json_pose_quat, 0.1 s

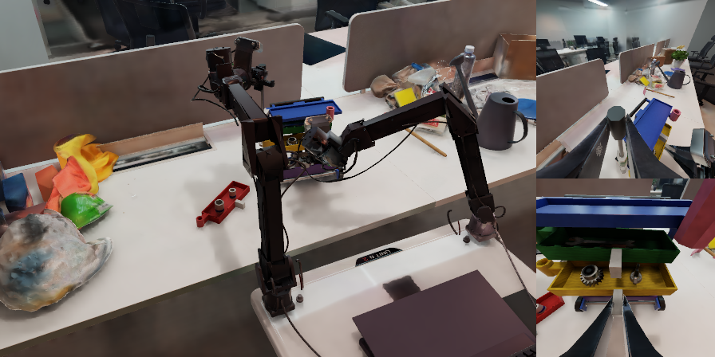R 363 31 157, 89 -13 -44, -15 -99 0, 12. L 476 139 370, 53 -83 -17, -84 -54 0, 20. Camera -663 619 930, 73 -32 -60, -40 -92 0
{"right": {"position": [0.363, 0.031, 0.157], "rotation": [0.039, 0.846, -0.062, 0.528], "gripper": 0.012}, "left": {"position": [0.476, 0.139, 0.370], "rotation": [0.309, 0.673, -0.367, 0.563], "gripper": 0.020}}

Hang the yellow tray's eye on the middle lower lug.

{"right": {"position": [0.387, 0.030, 0.155], "rotation": [0.038, 0.845, -0.059, 0.530], "gripper": 0.000}, "left": {"gripper": 0.005}}
